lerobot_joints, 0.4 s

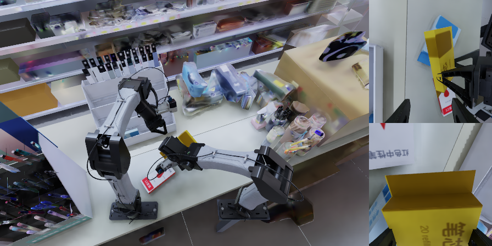R joints 62 85 53 -28 24 -74, 226 47 105, 57 21 -80, 59 57 57, 82. L joints -9 101 97 -90 28 55, 289 102 200, -12 -45 -88, -88 -37 31, 52. Camera -154 2 886, 56 1 -83, -1 -100 -2
{"right_j1.pos": 62.0, "right_j2.pos": 85.2, "right_j3.pos": 53.4, "right_j4.pos": -28.3, "right_j5.pos": 23.6, "right_j6.pos": -74.1, "right_grip.pos": 89, "left_j1.pos": -9.3, "left_j2.pos": 100.7, "left_j3.pos": 97.4, "left_j4.pos": -89.7, "left_j5.pos": 28.1, "left_j6.pos": 55.0, "left_grip.pos": 57}

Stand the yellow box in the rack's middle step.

{"right_j1.pos": 68.3, "right_j2.pos": 86.6, "right_j3.pos": 43.3, "right_j4.pos": -1.1, "right_j5.pos": 38.8, "right_j6.pos": -80.7, "right_grip.pos": 45, "left_j1.pos": -9.6, "left_j2.pos": 100.9, "left_j3.pos": 97.5, "left_j4.pos": -89.1, "left_j5.pos": 29.7, "left_j6.pos": 54.8, "left_grip.pos": 58}
